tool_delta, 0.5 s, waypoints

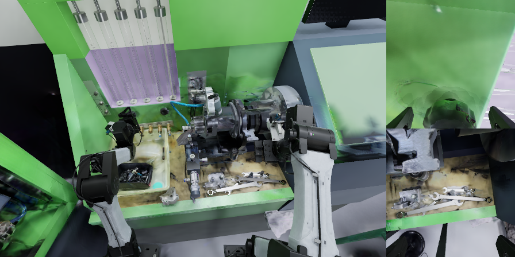R 254 525 332, 1 90 44, 100 0 -2, 95. L -339 614 639, -11 1 99, -8 -100 0, 81. Camera 830, -2 75 66, 100 3 0

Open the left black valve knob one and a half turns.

R500500500 L499512469500501601514
